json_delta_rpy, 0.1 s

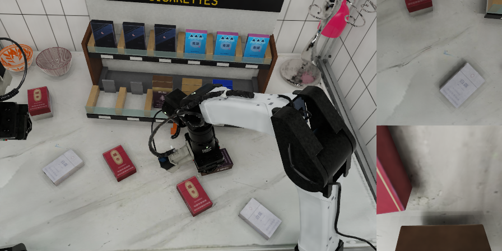R 279 -99 38, 3 -17 -98, 96 29 -2, 50. L 269 328 219, 49 1 -87, 0 -100 -1, 71. Camera -120 3 742, 59 -7 -80, -5 -100 5

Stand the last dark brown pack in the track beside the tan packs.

{"right": {"position": {"x": 7.3, "y": 8.0, "z": 9.1}, "rotation": {"roll": 4.7, "pitch": 0.1, "yaw": -5.5}, "grip": 0.43}, "left": {"grip": 0.79}}
